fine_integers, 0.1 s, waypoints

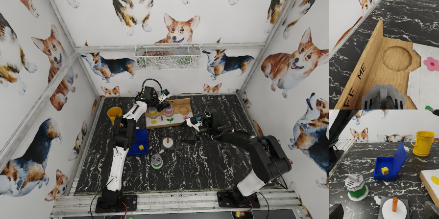R 298 -36 173, -3 98 -21, 100 3 1, 90. L 562 24 111, 32 -79 -52, -93 -37 0, 8. Camera -119 58 878, 64 -1 -77, -3 -100 -1
29841,-3606,17298,-13340,-13798,-10916,9012,56209,2385,11080,19370,-13138,10972,771

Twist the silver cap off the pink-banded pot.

29910,-3600,17290,-13400,-13762,-10817,9044,56209,2385,11080,19395,-13076,10932,0
